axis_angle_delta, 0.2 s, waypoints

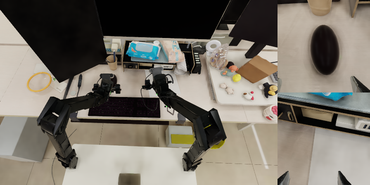R 453 -127 207, 83 18 -53, 21 -98 0, 57. L 448 154 138, 79 3 -61, 2 -100 -2, 85. Camera -89 -45 980, 50 1 -86, 2 -100 0

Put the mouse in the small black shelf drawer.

right position: 0.5 0.7 0.2; rotation: 0.04 0.67 0.74 0.8; gripper: 5.6
left position: 0.6 -0.5 0.0; rotation: -0.63 0.78 0.01 1.0; gripper: 8.4
